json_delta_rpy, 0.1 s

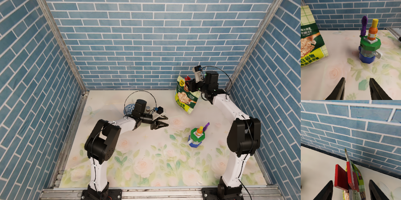R 586 -198 245, 83 35 -43, 37 -93 -3, 55. L 356 -38 140, -2 -96 -27, -100 1 2, 41. Camera -112 71 916, 63 -2 -77, -2 -100 1

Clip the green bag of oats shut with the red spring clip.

{"right": {"position": {"x": -13.4, "y": -5.1, "z": 14.9}, "rotation": {"roll": 0.1, "pitch": -0.7, "yaw": 0.2}, "grip": 0.62}}
